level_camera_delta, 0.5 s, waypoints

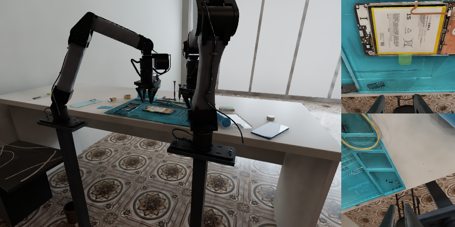R 90 245 720, 0 100 -1, 71 0 -70, 14. L -109 244 850, -1 100 -1, 91 1 -41, 38. Camera 316, 0 34 94, 100 0 0

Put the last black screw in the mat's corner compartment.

done
